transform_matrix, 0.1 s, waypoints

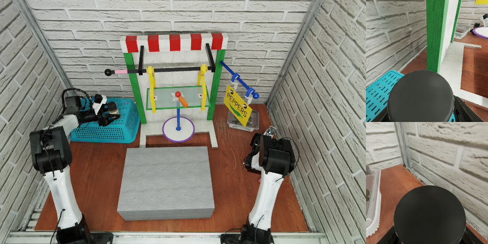R 481 -499 34, 77 -59 -24, -61 -79 -1, 66. L 551 278 148, 46 -86 -24, -88 -47 0, 66. Camera -115 -57 903, 62 0 -78, 0 -100 1
right matrix: 0.188 -0.607 0.772 0.481 -0.155 -0.794 -0.587 -0.499 0.970 -0.009 -0.243 0.034; gripper: 0.066
left matrix: 0.108 -0.882 0.458 0.551 -0.212 -0.471 -0.856 0.278 0.971 -0.004 -0.238 0.148; gripper: 0.066

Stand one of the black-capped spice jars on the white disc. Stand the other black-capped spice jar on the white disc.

right matrix: 0.193 -0.603 0.774 0.482 -0.151 -0.797 -0.584 -0.499 0.970 -0.005 -0.245 0.033; gripper: 0.067
left matrix: 0.128 -0.869 0.477 0.553 -0.220 -0.494 -0.841 0.281 0.967 0.003 -0.255 0.139; gripper: 0.067
